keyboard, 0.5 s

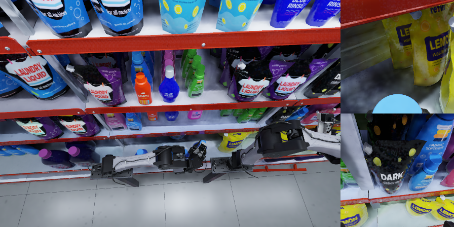R 605 713 294, 10 57 82, 99 -8 -7, 92. L 205 1054 326, 53 17 83, 83 6 -55, 40. Camera 941, 0 89 46, 100 0 0

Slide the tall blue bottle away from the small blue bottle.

L> a4 f8 w23 q3 x40
